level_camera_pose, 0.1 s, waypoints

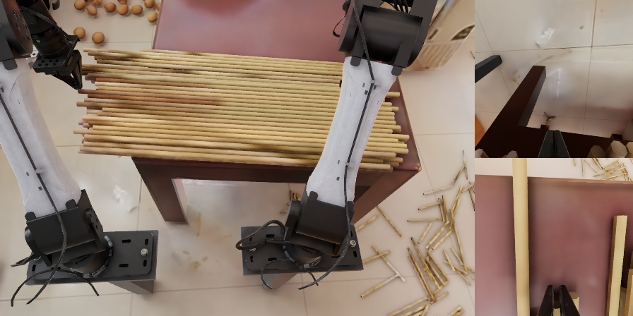R 311 593 541, 31 94 -14, -3 -13 -99, 8. L -336 601 490, 14 98 -16, 4 16 99, 3. Camera 608, 4 89 46, 100 -4 0
R578648385531594486497487401008 L416650373514598484504516599003

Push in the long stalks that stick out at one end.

R570648385528595484496484401008 L416650373514598483504516599003
